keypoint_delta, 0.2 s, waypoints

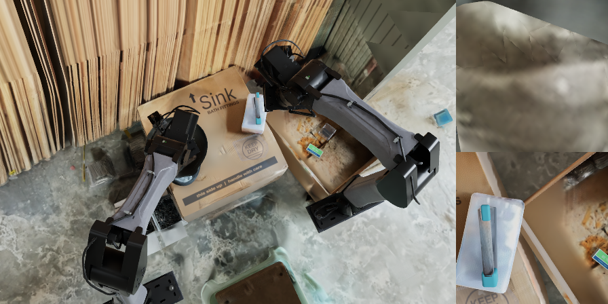R 135 865 368, -2 94 33, 100 0 7, 60. L -139 979 260, -9 95 28, 83 -9 55, 50. Camera 1243, 0 97 25, 100 0 0

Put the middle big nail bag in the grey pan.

R500500500496500500504500500 L501516503467507469533499514
